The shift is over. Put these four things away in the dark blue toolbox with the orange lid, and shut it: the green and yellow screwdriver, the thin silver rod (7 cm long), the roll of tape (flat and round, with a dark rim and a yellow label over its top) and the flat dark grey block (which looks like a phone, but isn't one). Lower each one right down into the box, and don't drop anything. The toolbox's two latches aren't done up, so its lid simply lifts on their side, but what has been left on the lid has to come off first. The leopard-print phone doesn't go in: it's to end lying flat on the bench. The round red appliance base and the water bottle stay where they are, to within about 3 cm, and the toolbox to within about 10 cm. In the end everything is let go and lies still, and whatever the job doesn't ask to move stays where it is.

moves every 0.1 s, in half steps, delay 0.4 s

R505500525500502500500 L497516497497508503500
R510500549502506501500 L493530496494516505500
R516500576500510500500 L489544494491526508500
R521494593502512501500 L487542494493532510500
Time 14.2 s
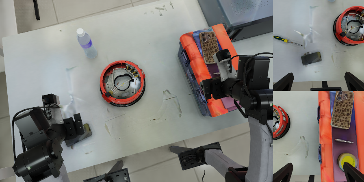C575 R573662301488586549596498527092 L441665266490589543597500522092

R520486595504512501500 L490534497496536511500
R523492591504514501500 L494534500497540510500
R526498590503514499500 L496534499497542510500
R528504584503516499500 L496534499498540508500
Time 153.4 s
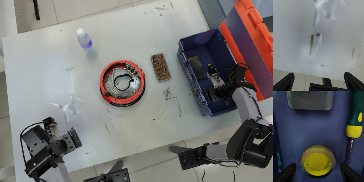C575 R598728306493598519595500531081 L430699249489597522590500544089

R434368462491526503489
R399388462491530503489
R387428460489532501486
R401454462490536499491
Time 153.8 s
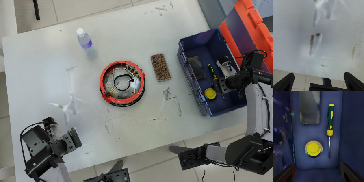C575 R599703310495597524595497530081 L430699249489597522590500544089

R420470468493540496495
R455472477497534495500
R454476485502532494491
R448482492504532493491
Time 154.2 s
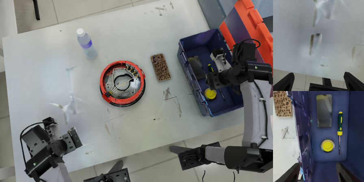C575 R583690310493597522597502524065 L430699249489597522590500544089

R428488494504532493495
R447488496504526493500
R455500503504530493491
R451512508504532493492
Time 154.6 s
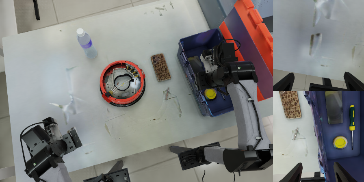C575 R572690307494598518599504513056 L430699249489597522590500544089

R436522509505532491500
R450516511506526494500
R464530514506528494500
R470546514509530492500
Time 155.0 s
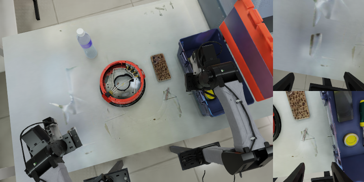C575 R560690305496598517600503505048 L430699249489597522590500544089

R463564511507530492500
R467548511509522492500
R477550518510524495500
R485554520513526494500
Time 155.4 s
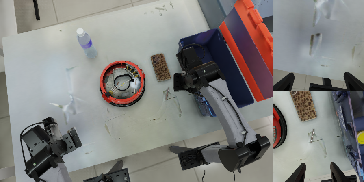C575 R551695306498599516600503496046 L430699249489597522590500544089

R486564517511526493500
R487552515511522493500
R490540518512518495500
R494532519514516496500
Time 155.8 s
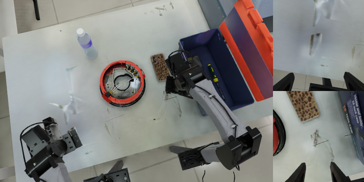C575 R546705305500599515599502487046 L430699249489597522590500544089

R497532516512512495500
R498532512509510492500
R498524512509510492500
R500512513509508492500
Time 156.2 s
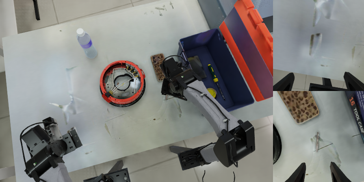C575 R544714305502599515598501480046 L430699249489597522590500544089

R501510509509506492500
R504512508509506492500
R505518506507506492500
R505518506507504492500
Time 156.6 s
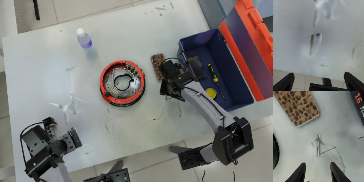C575 R543719306502599516597502477046 L430699249489597522590500544089

R502514507507504492500
R505508506507504492500
R505504506507504492500
R505500506507504492500
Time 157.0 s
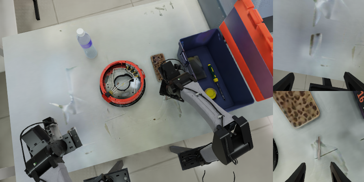C575 R543722306502599517597502476046 L430699249489597522590500544089

R505500504505504491500
R505500504505504491500
R505500504505504491500
R505498504505504491500
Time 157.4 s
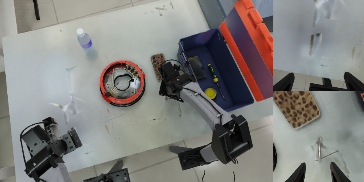C575 R543723307501598517597503476046 L430699249489597522590500544089

R505498504505504491500
R505498504505504491500
R505498504505504491500
R505498504505504491500
R505498504504504493500
R503498503504504495500
R503498503
hold
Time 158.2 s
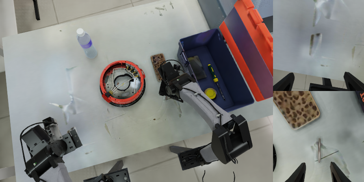C575 R543723307503598518597502476046 L430699249489597522590500544089

hold
hold
R499516502
R500534500
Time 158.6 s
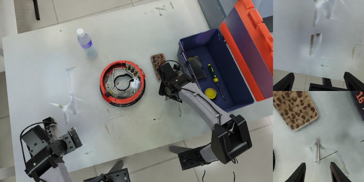C575 R543723307505598519597500474046 L430699249489597522590500544089

R500534500
R501538498
R496532505
R496532505
R497526503
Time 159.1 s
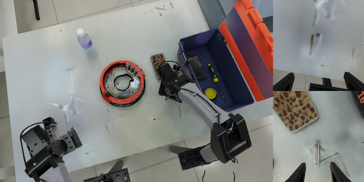C575 R543726307506598519597499474046 L430699249489597522590500544089

R497520503
R499518504
R499520502
R500522500
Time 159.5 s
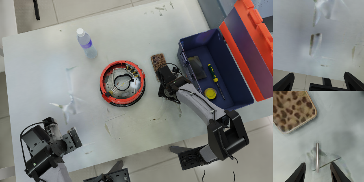C575 R543731307506598519597499474046 L430699249489597522590500544089

R500520500
R500518500
R500512500
R501508498
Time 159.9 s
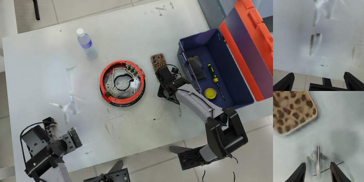C575 R543734307506598519597499474046 L430699249489597522590500544089

R500504500
R501504498
R501504498
R501504496
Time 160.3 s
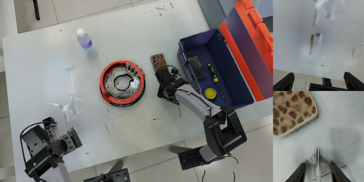C575 R543736307506598519597500474046 L430699249489597522590500544089

R501504496
R503504497
R501504496
R501504496
R501504496
R501504496
R503504497
R503504497500500500460
R503504497500500500460
R504504495498500499476
R504504493496498499492
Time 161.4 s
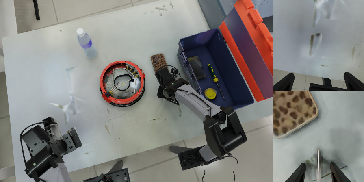C575 R543736307506598520597500474046 L430699249489597522590500544089

R504504493496498499493
R504504493496498499493
R504474493
R502444492
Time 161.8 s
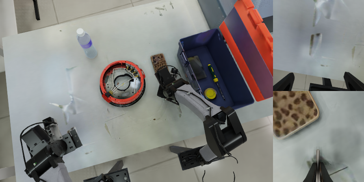C575 R543736308505598521596500474008 L430699249489597522590500544089

R503396497498486506493
R500352500498476514493
R503320503502466521493
R511314499498460525493
R527326488497456524493
R534338479493452523493
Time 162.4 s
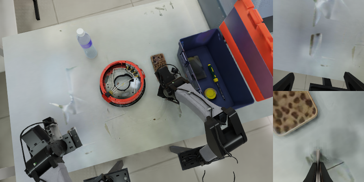C575 R543731307506598519597499476008 L430699249489597522590500544089

R555354478495450523493
R573362481498450525493
R584402481501452523493
R579436481503454522493
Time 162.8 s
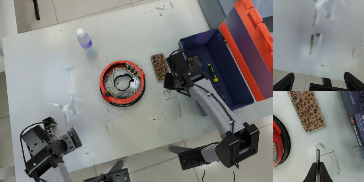C575 R545706312493597523599510490008 L430699249489597522590500544089

R569462482506454521493
R538466485507462519493
R540470494509466518493
R546474502509468518493
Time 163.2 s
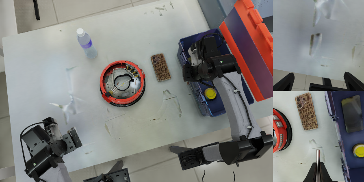C575 R559691315482596520598517505008 L430699249489597522590500544089

R562482509509470518493
R548486507508476515493
R533508502502478513493
R525524500500482515493
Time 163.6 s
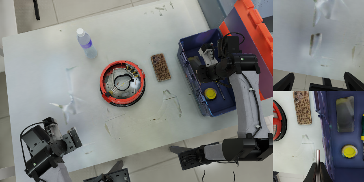C575 R570690314476595517596521518008 L430699249489597522590500544089

R531540501496484513493
R525562500494490513493
R508574501498490512493
R494578505503492511493
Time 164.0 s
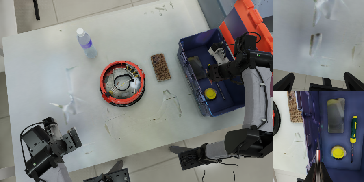C575 R581692316473595516594523525008 L430699249489597522590500544089

R494552513510494509493
R495550522512496508493
R495558522514496509493
R495568517512496510493
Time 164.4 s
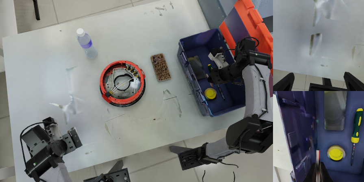C575 R585704314471595507593527526008 L430699249489597522590500544089

R495572517510496509493
R497560522512496508493
R497548524514498509493
R497528522514498509493
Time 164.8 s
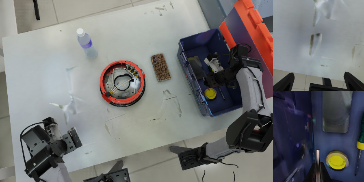C575 R585715313470595507593527527008 L430699249489597522590500544089

R496522520512498508493
R496518518512498510493
R494518511510498509493
R495518509507498511493
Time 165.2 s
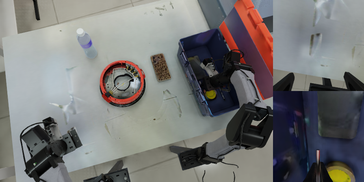C575 R585727314470595506592527527008 L430699249489597522590500544089

R495512509507498511493
R494510511507498511493
R493510508507498511493
R494512506505498510493
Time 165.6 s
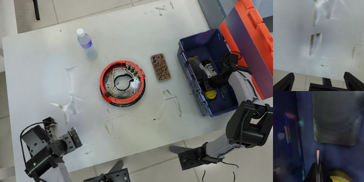C575 R585731315471595508593526527008 L430699249489597522590500544089

R494508506505498510493
R494502506505498510493
R494498506505498510493
R492498504505496510493
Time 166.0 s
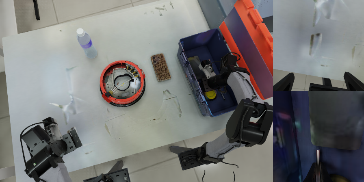C575 R585734315471595509593526528008 L430699249489597522590500544089

R493498502505496510493
R493498502505498510493
R493498502503498511493
R493498502505498512493
R493498502503498509493
R493498502505498510493
R493498502503498509493
R493498502503498509493
R493498502503498509493
R493498502503498509493
R493498502503498509516
R493498502503498509516
R495498503504498508513
R505502504
R505502504
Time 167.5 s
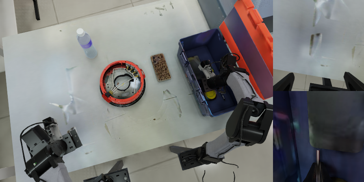C575 R585735315470595509592526528009 L430699249489597522590500544089

R506502502
R506468502
R505434504
R506386506
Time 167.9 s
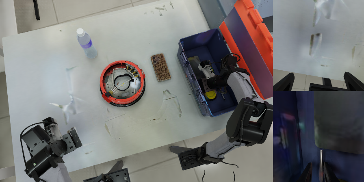C575 R584734315466594510591530528023 L430699249489597522590500544089

R506342506
R504314499
R501356484
R497364470
R499364458502508494508
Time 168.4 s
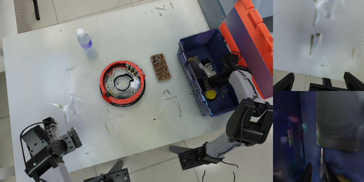C575 R584729317466594510591530529023 L430699249489597522590500544089

R504338461518514485508
R514322456531522476521
R513360460523520480517
R521364461526524479509
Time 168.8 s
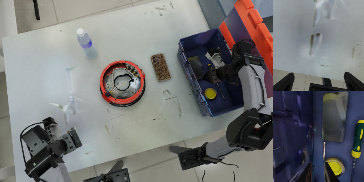C575 R585709320467593514591528530024 L430699249489597522590500544089

R532372458526526479518
R542354453531530474517
R556330451543530472525
R545368458532526479517
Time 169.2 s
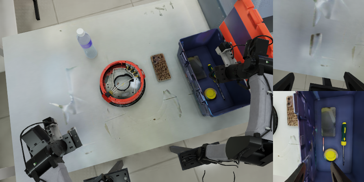C575 R587687317475592529595517527047 L430699249489597522590500544089

R549376457532526479509
R555382459532526479512
R574362459540530475512
R597356453545530472506
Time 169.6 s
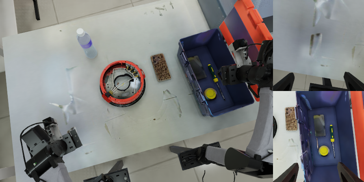C575 R592669313488589545598503519076 L430699249489597522590500544089

R609366449545528470500
R604412456536520474500
R588446474532512479500
R578462491532504479500
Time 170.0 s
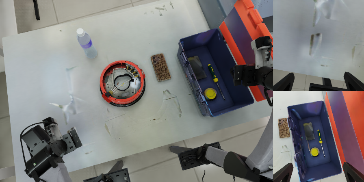C575 R602654310501582558600493507091 L430699249489597522590500544089

R552464500527500481500
R548472509525498481500
R546482513523496482500
R555498511519498485500
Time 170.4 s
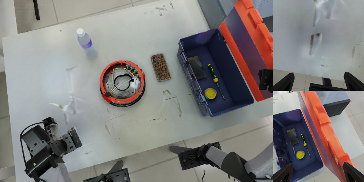C575 R620647303517574565598486490091 L430699249489597522590500544089

R543488510519498485500
R527486519518496485500
R516490522515494486500
R512492521512496487500
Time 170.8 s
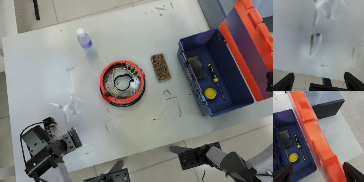C575 R630652302519572567598485487091 L430699249489597522590500544089

R511488518512498489500
R509484518512498489500
R508480515512498489500
R506480514510498488500
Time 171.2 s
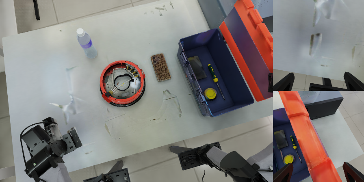C575 R634657304519571568598485488091 L430699249489597522590500544089

R504482514509498490500
R501484515509498490500
R501488515509498490500
R502488513509498490500
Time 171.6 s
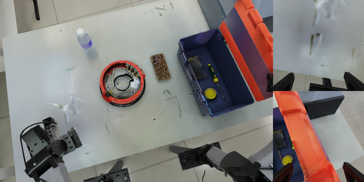C575 R635660305519571568598485488091 L430699249489597522590500544089

R502488513507498492500
R500490513506498494500
R500490513506498494500
R500490513506498494500
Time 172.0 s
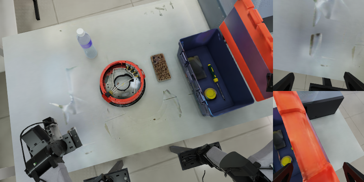C575 R635660305520570568598484488091 L430699249489597522590500544089

R500490513506498494500
R500490513506498495500
R498490512506498495500
R498490512506498495500
R498490512506498495500
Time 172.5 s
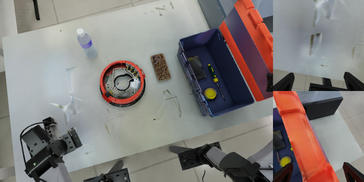C575 R636660305521570569598483487091 L430699249489597522590500544089

R498490512506498495500
R496490511506498495500
R496490511506498495500
R494490511
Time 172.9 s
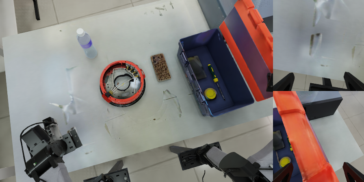C575 R636660305521570569598483487091 L430699249489597522590500544089

R493492510
R493492508
R465492499502496501500
R436492490499494502500
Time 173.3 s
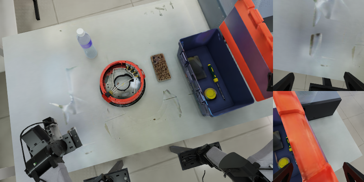C575 R637660305522569569597482487091 L430699249489597522590500544089

R412492480495492503500
R396490469493492508500
R379492464493490515500
R403494467495492515500
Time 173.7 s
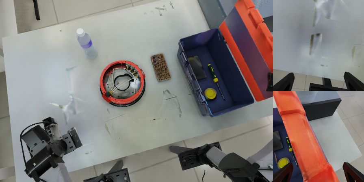C575 R636660306523569569597481487092 L430699249489597522590500544089

R408502458491496516500
R409510450486498519500
R394514443481496519500
R390524438481496519500
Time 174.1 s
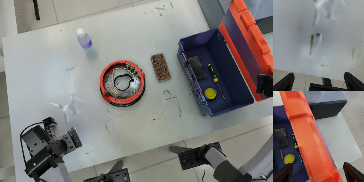C575 R624659304521570569597478493092 L430699249489597522590500544089

R397532434479498519500
R404538434478502516500
R414544435478502516500
R419552437479504514500
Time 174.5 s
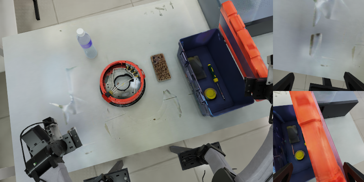C575 R612659302514573567598481499092 L430699249489597522590500544089

R428554437479506512500
R454536446482508509500
R466540449483510507500
R466544454486510506500
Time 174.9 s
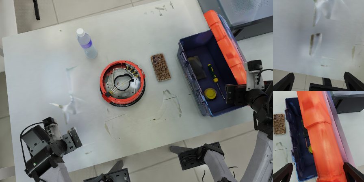C575 R596665297505578563599487508092 L430699249489597522590500544089

R465548453486506506500
R473544460488506505500
R481540467488506505500
R484538470491506503500
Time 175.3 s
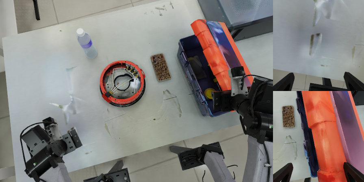C575 R586673293498583556599494512092 L430699249489597522590500544089

R486534477492504504500
R493524483499506502500
R497514491504508499500
R497510495509508499500
